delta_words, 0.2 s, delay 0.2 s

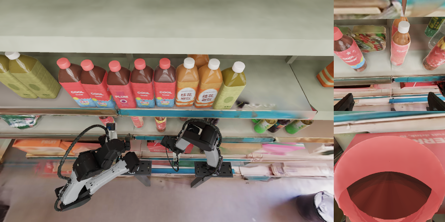R 68 1058 352, 5 91 40, -100 1 9, 63. L -233 737 295, 5 54 84, 100 -2 -4, 93. Camera 1297, 0 86 51, 100 0 0

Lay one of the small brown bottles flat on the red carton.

R near 1 tipaway 0 close 33 L right 0
